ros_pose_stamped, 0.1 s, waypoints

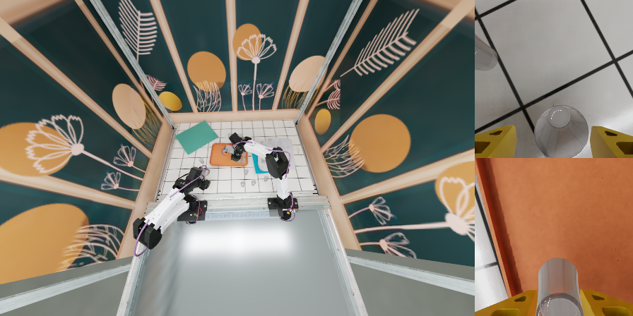R 335 15 75, 12 34 -93, 96 -26 2, 25. L 159 221 62, 43 -23 -88, -47 -88 0, 46. Camera -167 -11 946, 49 0 -87, -3 -100 -2
right_pose: {position: {x: 0.3353, y: 0.0149, z: 0.0747}, orientation: {x: -0.780, y: -0.598, z: -0.153, w: 0.102}}
right_gripper: {position: 0.0248}
left_pose: {position: {x: 0.1586, y: 0.2213, z: 0.0623}, orientation: {x: 0.940, y: -0.233, z: 0.243, w: 0.060}}
left_gripper: {position: 0.0462}

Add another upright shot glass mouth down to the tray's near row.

right_pose: {position: {x: 0.3364, y: 0.0117, z: 0.0617}, orientation: {x: -0.785, y: -0.594, z: -0.139, w: 0.106}}
right_gripper: {position: 0.0115}
left_pose: {position: {x: 0.1627, y: 0.2160, z: 0.0526}, orientation: {x: 0.940, y: -0.245, z: 0.229, w: 0.060}}
left_gripper: {position: 0.0458}
